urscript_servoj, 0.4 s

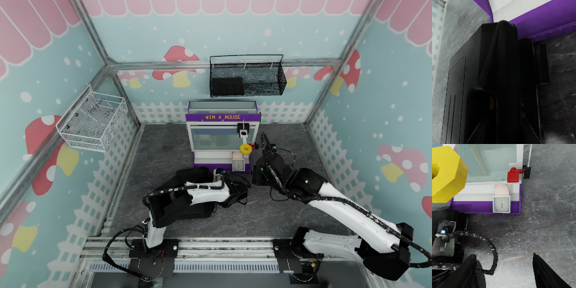R joints 50 63 68 -57 24 41, 233 -135 252, 67 17 -73, 7 -98 -16, 60. L joints -64 112 73 -64 -46 -58, 244 91 66, 57 48 -67, 1 -81 -58, 32. Camera -126 37 881, 62 1 -78, 0 -100 -1
servoj([0.8809, 1.1056, 1.1819, -0.9929, 0.4254, 0.7236]) # right
rq_move(90) # right
servoj([-1.1175, 1.9628, 1.2719, -1.1224, -0.8113, -1.0084]) # left
rq_move(167) # left

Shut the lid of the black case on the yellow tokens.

servoj([-1.1101, 1.9382, 1.2480, -1.0989, -0.8051, -0.9950]) # left
